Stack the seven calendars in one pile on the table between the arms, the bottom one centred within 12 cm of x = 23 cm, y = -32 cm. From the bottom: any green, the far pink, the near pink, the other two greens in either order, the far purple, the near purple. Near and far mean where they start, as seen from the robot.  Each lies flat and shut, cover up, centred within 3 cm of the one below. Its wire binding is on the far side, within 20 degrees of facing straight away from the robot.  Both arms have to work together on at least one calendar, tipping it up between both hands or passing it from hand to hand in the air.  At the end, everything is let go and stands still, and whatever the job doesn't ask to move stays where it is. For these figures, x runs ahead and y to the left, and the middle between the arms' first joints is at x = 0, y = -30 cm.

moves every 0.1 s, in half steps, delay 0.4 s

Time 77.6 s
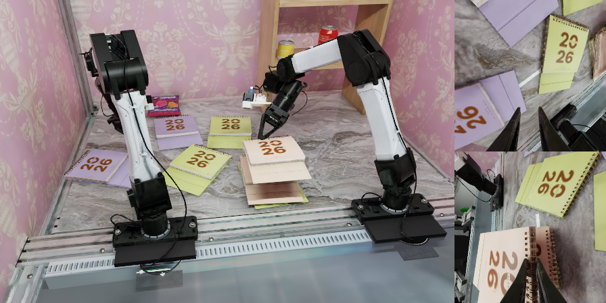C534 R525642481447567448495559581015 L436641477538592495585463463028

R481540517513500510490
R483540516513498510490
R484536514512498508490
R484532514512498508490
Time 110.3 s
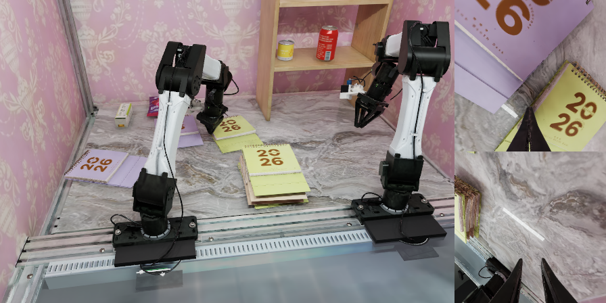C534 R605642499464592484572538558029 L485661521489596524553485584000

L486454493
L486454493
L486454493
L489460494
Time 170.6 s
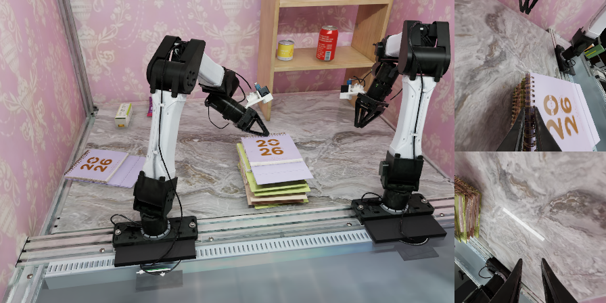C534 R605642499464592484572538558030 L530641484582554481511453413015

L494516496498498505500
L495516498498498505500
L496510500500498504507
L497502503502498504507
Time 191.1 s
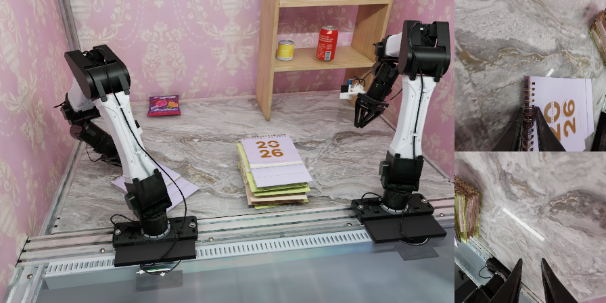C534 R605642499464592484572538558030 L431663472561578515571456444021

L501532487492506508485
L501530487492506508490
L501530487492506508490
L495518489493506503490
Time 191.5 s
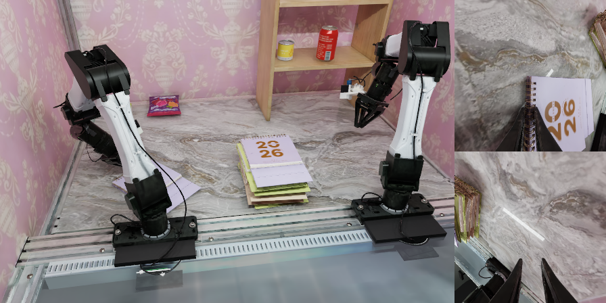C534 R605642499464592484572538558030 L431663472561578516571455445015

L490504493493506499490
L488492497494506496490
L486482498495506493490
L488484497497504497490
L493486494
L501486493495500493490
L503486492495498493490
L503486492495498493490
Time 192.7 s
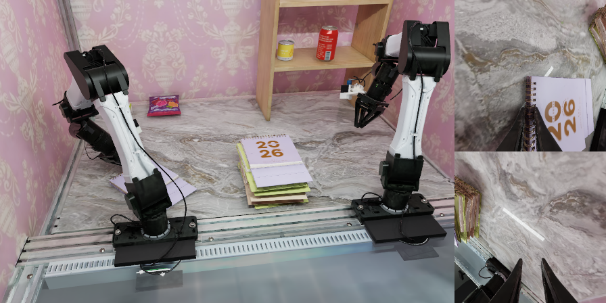C534 R605642499464592484572538558030 L430663473561578512569456443015

L504494500
L504496500
L503498501
hold
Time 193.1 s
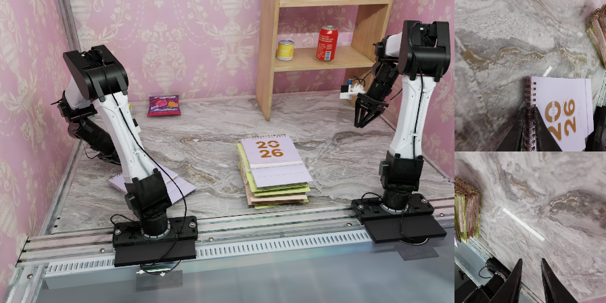C534 R605642499464592484572538558030 L429662472562578511568454443015

hold
hold
L502498504
hold
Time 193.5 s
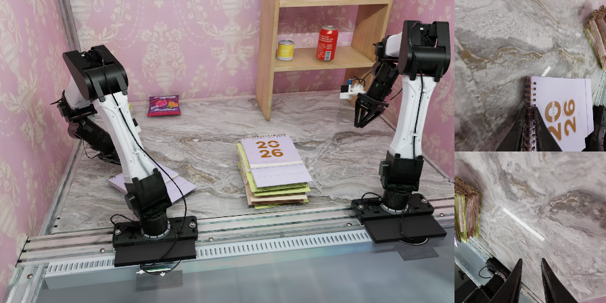C534 R605642499464592484572538558030 L430662472563577510568452444015

hold
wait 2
L502470499
L504440498500498500490
L510398498500490500490
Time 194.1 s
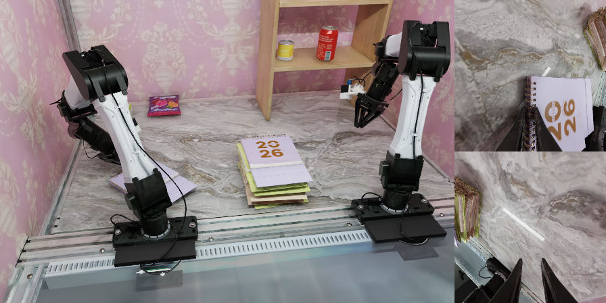C534 R605642499464592484572538558030 L430661472563577511568452444015

L516364497503482503490
L527344492503474503490
L538344488500468500490
L560382491496480495490
L576416499495492493490
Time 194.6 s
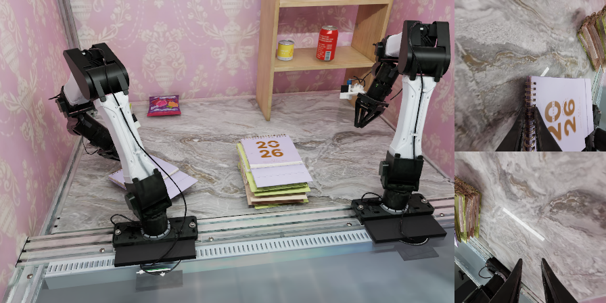C534 R605642499464592484572538558030 L430655472564576512568452445015

L581446506494500496490
L585464510497508497490
L587474510499512498490
L590482511500516500490
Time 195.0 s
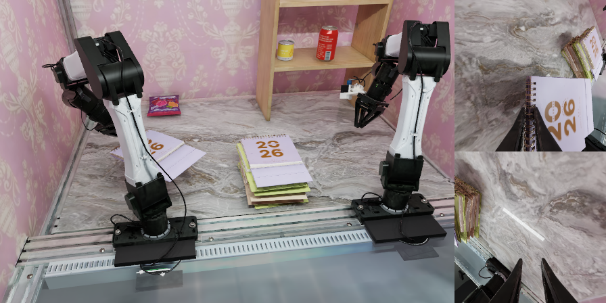C534 R605642499464592484572538558030 L435634471560577521575455452015

L591486513502518499490
L589486518504518500490
L584488522507516501490
L585488524508516503490
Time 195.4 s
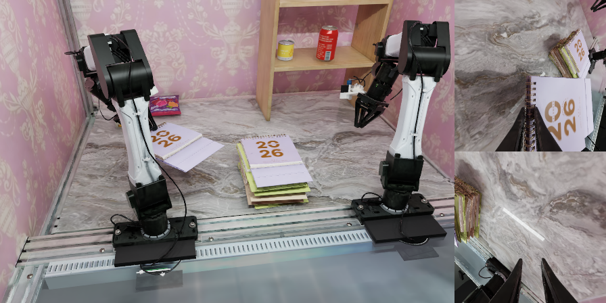C534 R605642499464592484572538558030 L447629472562577515571452448015

L586486526510518502490
L585484528512518501490
L584482533513518501490
L584482537513516501490
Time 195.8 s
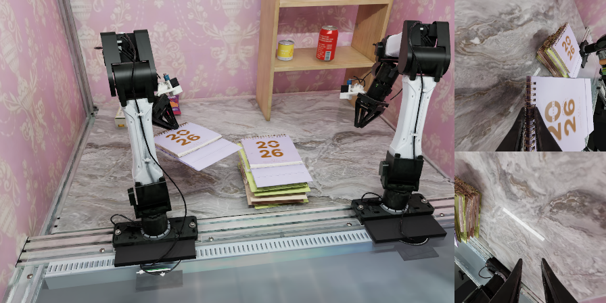C534 R605642499464592484572538558030 L464629473565576502562449440015

L585486539513516499490
L588490540510516498490
L589492539509518496490
L590490541509518496490
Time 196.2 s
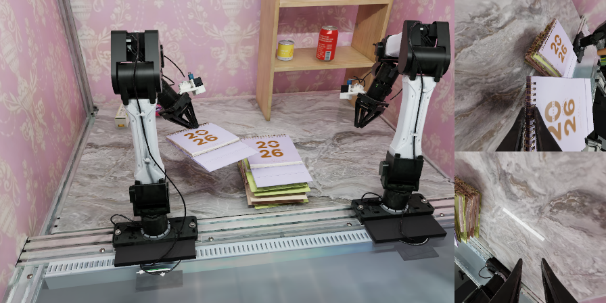C534 R605642499464592484572538558030 L479628473563577493554450432015

L592488540509518496490
L593486538509518496490
L594488535509520496490
L595488532509520496490
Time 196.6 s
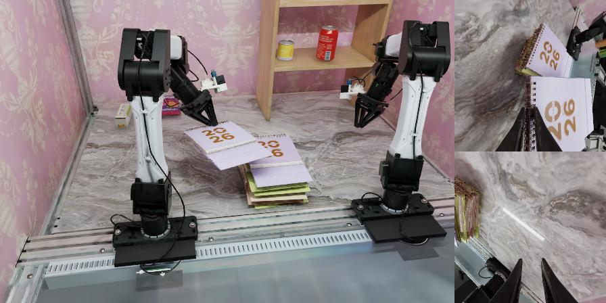C534 R605642499464592484572538558030 L490627475562577486546450427015

L595488528507520495490
L591488523505520496490
L593488522505520496490
L594488520503520497490
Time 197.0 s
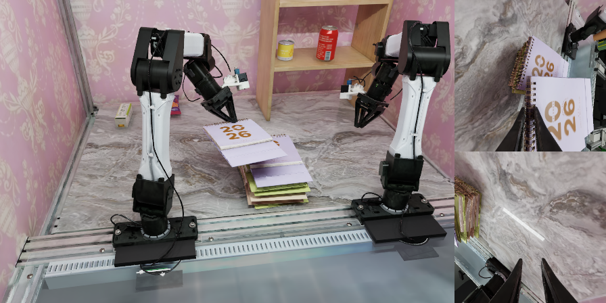C534 R605642499464592484572538558030 L506626479560577479535451420015

L572490514503514497490
L561492510501512497490
L554490509501512497490
L542504512503508497490
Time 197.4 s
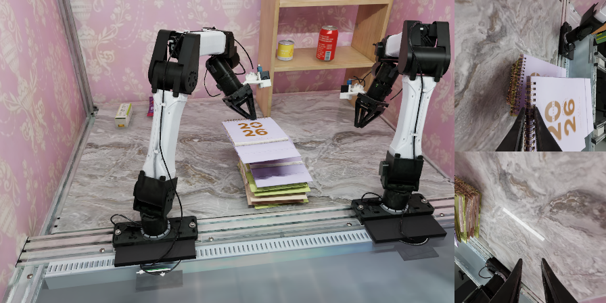C534 R605642499464592484572538558030 L521626483557577472524452415015

L527520508503504497490
L515532500
L513538505505502496490
L516534512512502493490
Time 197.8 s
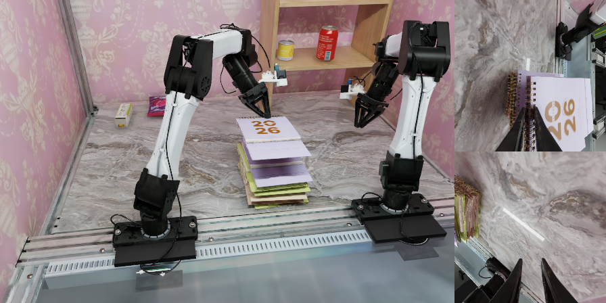C534 R605642499464592484572538558030 L530625484554577468517452414015

L518532516518502492490
L521526517521502493490
L521514519525502491490
L520504522526502491490
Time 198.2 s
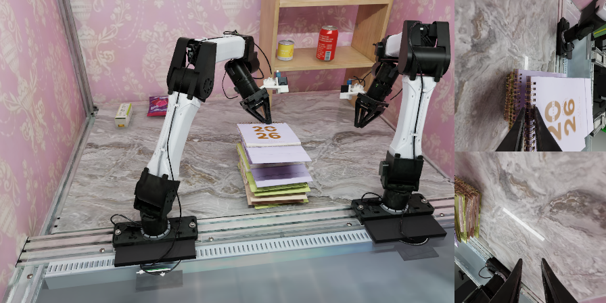C534 R605642499464592484572538558030 L530631483552577464518449416015

L518498521527500492490
L516492521525500493490
L515492520524500494490
L513492520522500495490
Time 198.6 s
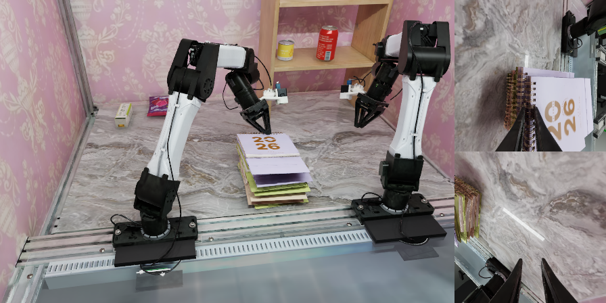C534 R605642499464592484572538558030 L531639482552577463517449416015

L513494520521500497490
L513492520519500498514
L513492520519500498506
L513492520519500498500
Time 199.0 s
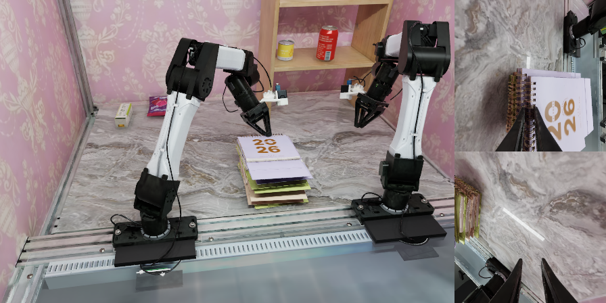C534 R605642499464592484572538558030 L531640482554577466516451414015

L510494524521500497500
L510496522519500498500
L505496522517500499500
L503498516511500500500
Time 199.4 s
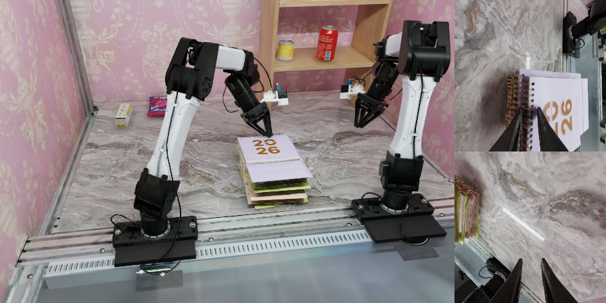C534 R605642499464592484572538558030 L531640482554577466516451414024

L500498511507500501508
L500498509504500500508
L494480507502500499505
L492464508
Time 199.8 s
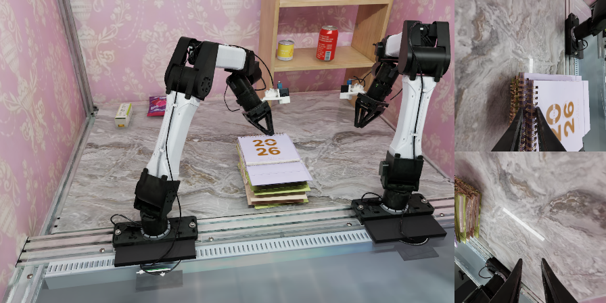C534 R605642499464592484572538558030 L533639483555578470515455412021

L492444506
L490432502
L487450495
L484470489494502501500
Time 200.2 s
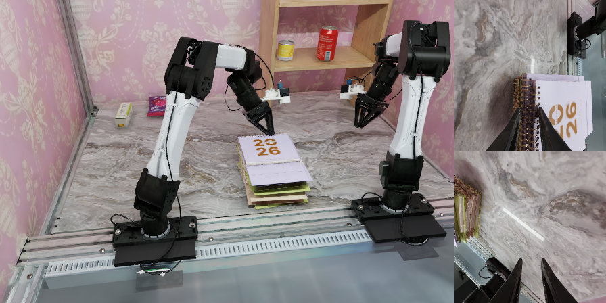C534 R605642499464592484572538558030 L533639484554579472516458411028

L487488486492502501500
L490490487494502501500
L492490491
L493490490
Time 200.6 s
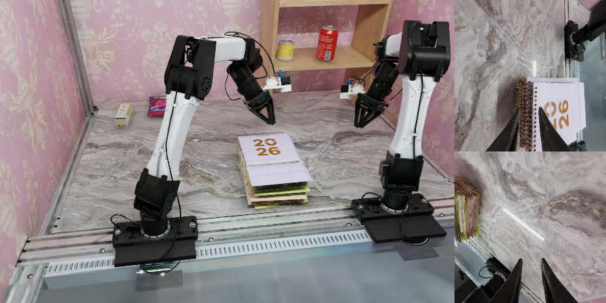C534 R605642499464592484572538558030 L533631487555580475515461409028

L494490492
L498490495
L501490497
L502490499
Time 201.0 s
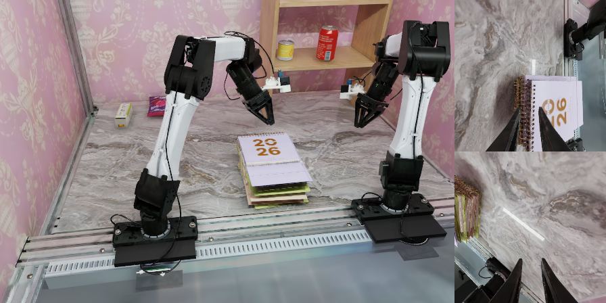C534 R605642499464592484572538558030 L532631486554580474516460410028

L504492500
L504496500
hold
hold
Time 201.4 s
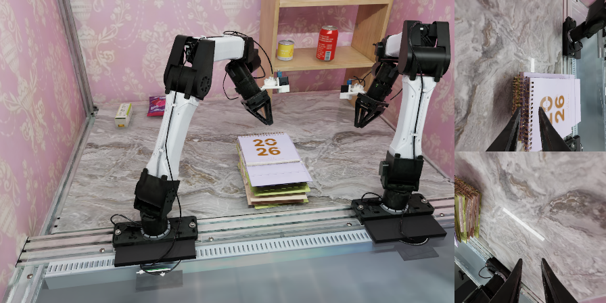C534 R605642499464592484572538558030 L531631485553580472516459410028

hold
hold
hold
L471502498497492503507
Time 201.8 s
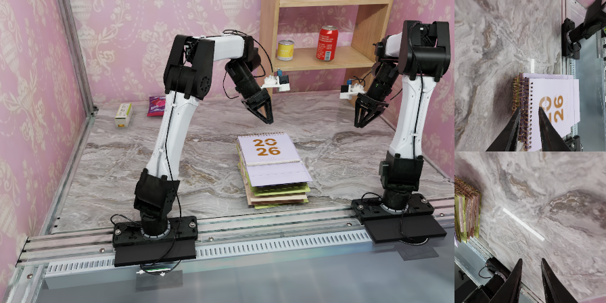C534 R605642499464592484572538558030 L531630485554579472515459410028

L439502496496486506507
L441502495496486506500
L433502497497482508509
L430508494496482511509
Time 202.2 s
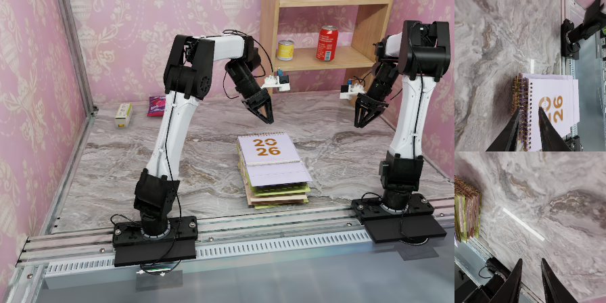C534 R605642499464592484572538558030 L531630485555579472515458410030

L417514491493480514505
L415514496494478516509
L421514495494480516508
L432518490492484517505
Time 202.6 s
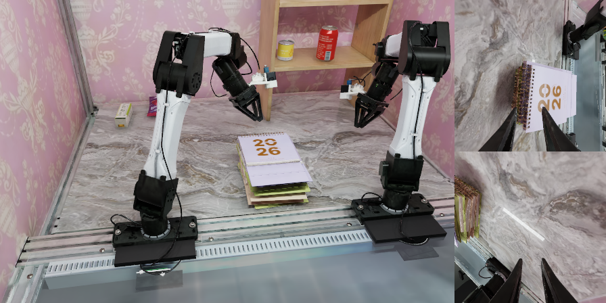C534 R605642499464592484572538558030 L522628484556579476523457413041

L445518489491488515500
L462520488493492514500
L466520487492494512505
L468518488492494512505
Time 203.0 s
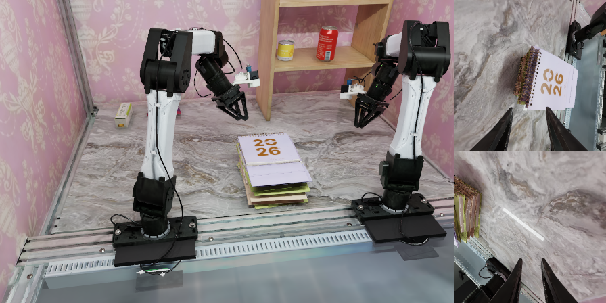C534 R605642499464592484572538558030 L510627484556580481533457416051

L467516488492494512500
L467516488492494512500
L468518488492494512500
L468518488492494512500
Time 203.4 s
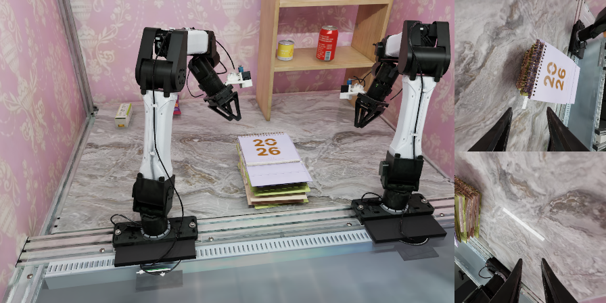C534 R605642499464592484572538558030 L506627484555581482537456418053

L468518488492494512500
L475516487493496510500
L481516487493498510500
L486518489493500510500
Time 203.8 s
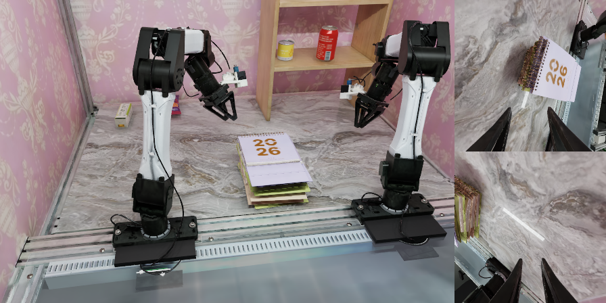C534 R605642499464592484572538558030 L502627484555582483541456420055

L488518488493500510500
L489518490493500510500
L489518490493500510500
L490516491494500507500
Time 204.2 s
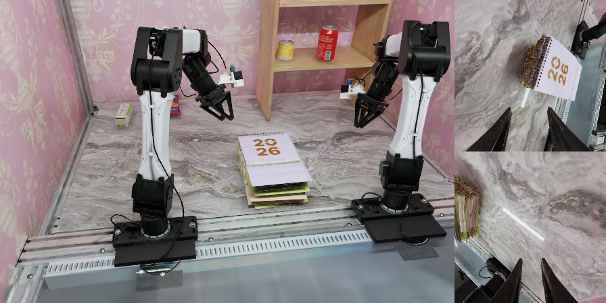C534 R605642499464592484572538558030 L500626484555582484542456421055

L492512492496500506500
L496508495
L497504499
hold
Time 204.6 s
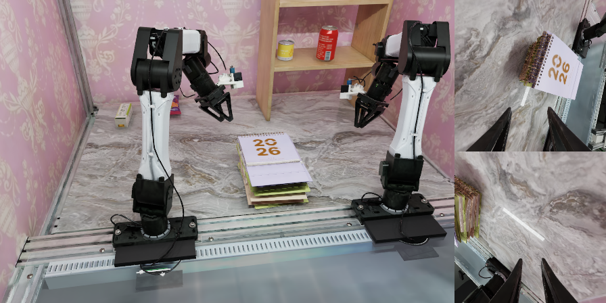C534 R605642499464592484572538558030 L499627483553583483543456421055

hold
hold
hold
hold
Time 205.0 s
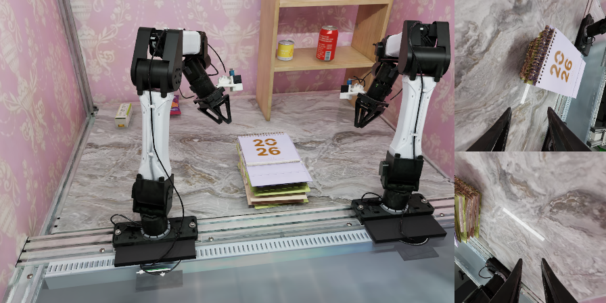C534 R605642499464592484572538558030 L498629482551584482544456422055

hold
hold
hold
hold
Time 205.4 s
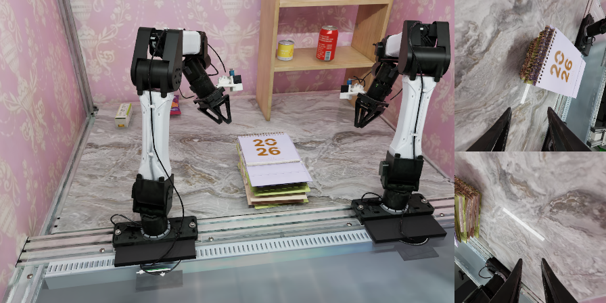C534 R605642499464592484572538558030 L498629482551584482544457422055

hold
hold
hold
hold
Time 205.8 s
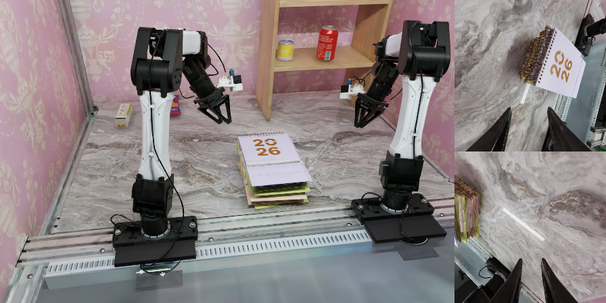C534 R605642499464592484572538558030 L498629482551584482544457422055

done
